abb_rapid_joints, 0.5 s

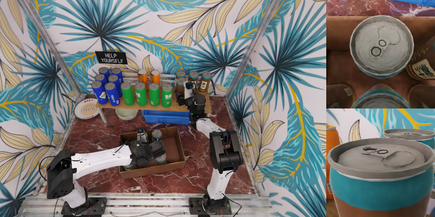R joints 9 108 69 39 -15 0, 555 -174 263, 91 41 0, 41 -91 1, 56. L joints -64 98 75 -53 -38 -69, 250 33 137, 63 11 -77, 17 -99 -1, 71. Camera -98 -59 896, 63 -2 -78, 0 -100 2
T_ROB_R: MoveAbsJ [8.8,107.7,69.3,39.5,-15.2,-0.3], vmax, fine, tool0;
T_ROB_R: g_MoveTo 56.4;
T_ROB_L: MoveAbsJ [-63.8,98.1,74.9,-53.3,-38.5,-69.0], vmax, fine, tool0;
T_ROB_L: g_MoveTo 71.1;

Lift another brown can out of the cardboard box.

T_ROB_R: MoveAbsJ [8.8,107.8,68.3,39.2,-15.2,-0.3], vmax, fine, tool0;
T_ROB_R: g_MoveTo 69.1;
T_ROB_L: MoveAbsJ [-63.8,98.2,74.0,-52.0,-37.9,-68.5], vmax, fine, tool0;
T_ROB_L: g_MoveTo 69.6;
